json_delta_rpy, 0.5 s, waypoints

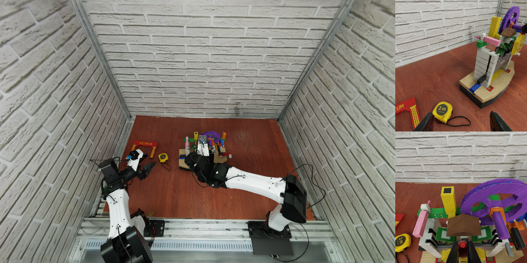R 312 33 251, 93 6 -36, 6 -100 -1, 10. L 267 286 208, 74 -63 -22, -65 -76 2, 61. Camera -107 56 915, 62 -1 -79, 1 -100 2

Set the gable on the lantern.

{"right": {"position": {"x": 10.0, "y": 0.1, "z": 2.0}, "rotation": {"roll": 0.0, "pitch": -0.7, "yaw": 0.0}, "grip": 0.00}, "left": {"position": {"x": 0.4, "y": -0.3, "z": 0.5}, "rotation": {"roll": 0.2, "pitch": -0.2, "yaw": 0.3}, "grip": 0.65}}
